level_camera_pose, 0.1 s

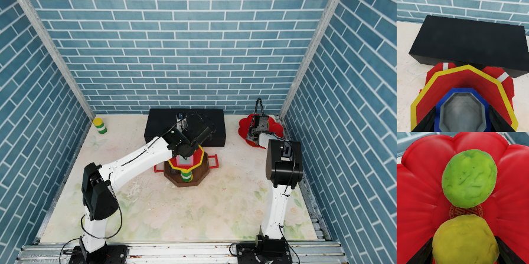R 335 842 672, 26 74 62, 92 0 -38, 67. L -55 650 499, -12 68 72, 98 -2 17, 55. Camera 890, 1 77 64, 100 -1 0
R584711418526574562592500462067 L486662375488568572598498517055

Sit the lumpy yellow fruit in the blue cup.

R583705419526572565593501462047 L486662375488568572598498517044
